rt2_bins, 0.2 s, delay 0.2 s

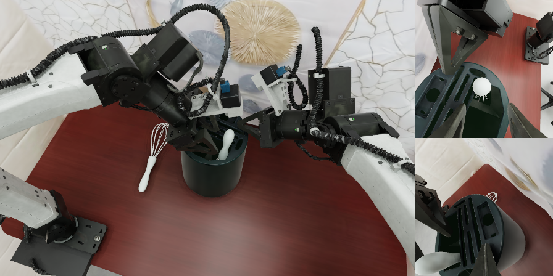R 286 -55 225, 12 85 -52, 76 -42 -50, 0. L 224 -5 246, 2 -66 -75, -97 -19 14, 53. Camera -28 -64 717, 46 13 -88, 27 -96 0

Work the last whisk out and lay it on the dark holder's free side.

0 128 128 128 128 128 128 255 128 125 125 128 129 128 115
